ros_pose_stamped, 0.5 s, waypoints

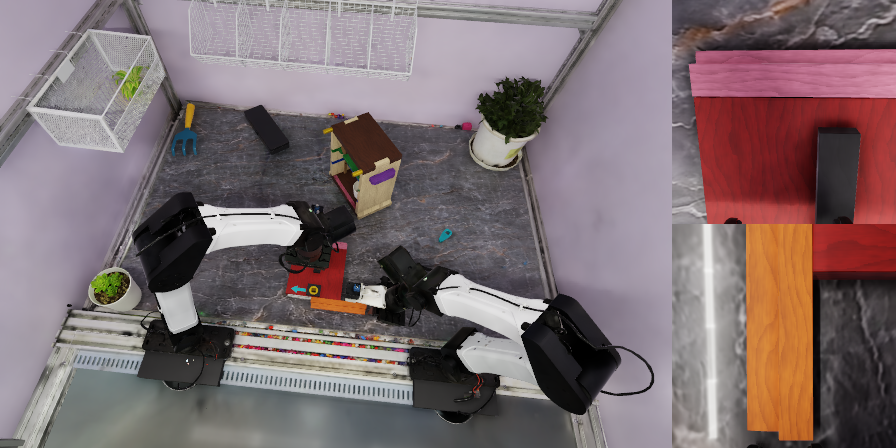R 116 -115 14, 1 43 -90, 100 -3 0, 18. L 217 54 47, 20 6 -98, -5 -100 -7, 38. Camera -160 -30 888, 50 3 -87, 10 -100 2
right_pose: {position: {x: 0.1157, y: -0.1154, z: 0.0143}, orientation: {x: -0.700, y: -0.678, z: -0.158, w: 0.156}}
right_gripper: {position: 0.0185}
left_pose: {position: {x: 0.2168, y: 0.0538, z: 0.0466}, orientation: {x: -0.994, y: 0.028, z: -0.099, w: 0.033}}
left_gripper: {position: 0.0376}

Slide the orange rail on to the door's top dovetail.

right_pose: {position: {x: 0.1153, y: -0.1157, z: 0.0146}, orientation: {x: -0.700, y: -0.678, z: -0.157, w: 0.157}}
right_gripper: {position: 0.0057}
left_pose: {position: {x: 0.2374, y: 0.0320, z: 0.0512}, orientation: {x: -0.992, y: 0.019, z: -0.128, w: -0.002}}
left_gripper: {position: 0.0380}
